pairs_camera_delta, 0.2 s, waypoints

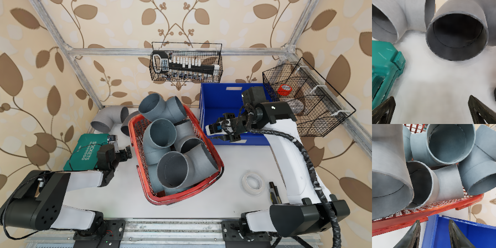R 106 32 588, -70 25 67, -20 -97 16, 38. L -362 135 833, -12 -33 93, 99 -12 9, 95. Camera 799, -1 -63 -78

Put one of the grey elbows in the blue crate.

R: position x=-3 y=+5 z=-2 rotation rx=-1.6 ry=-0.6 rz=-0.7 grip=-1
